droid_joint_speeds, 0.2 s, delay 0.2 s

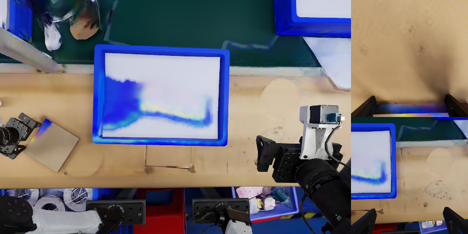R joints -14 76 99 -84 -5 -11, 273 -241 314, 48 -2 -88, -3 -100 1, 95. L joints 48 126 93 -58 0 -10, 277 494 13, -1 0 -100, 85 -53 0, 95. Camera 302 4 723, 6 -4 -100, 0 -100 4

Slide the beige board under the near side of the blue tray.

[0.00, 0.00, 0.00, 0.00, 0.00, 0.00, 0.00, -0.05, -0.42, -0.59, 0.19, 0.00, -0.29, 0.00]
